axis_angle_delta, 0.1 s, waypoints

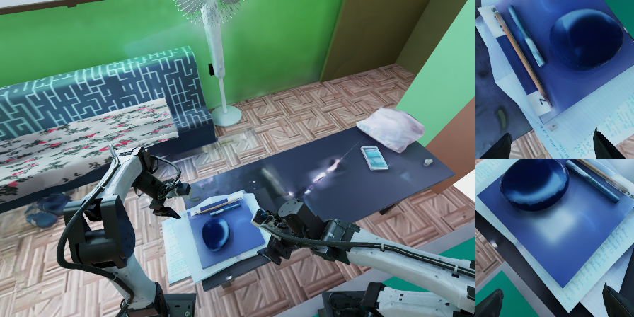R 184 -19 112, 23 60 -77, 91 -41 -5, 90. L 296 261 119, -15 -56 -82, -98 18 6, 72. Camera -40 50 802, 62 2 -79, -1 -100 -3

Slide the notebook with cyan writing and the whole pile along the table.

right position: 0.5 -0.3 0.0; rotation: -0.32 -0.83 -0.45 2.9; gripper: 9.0
left position: -0.1 0.3 0.0; rotation: 0.94 -0.25 0.22 1.0; gripper: 7.2
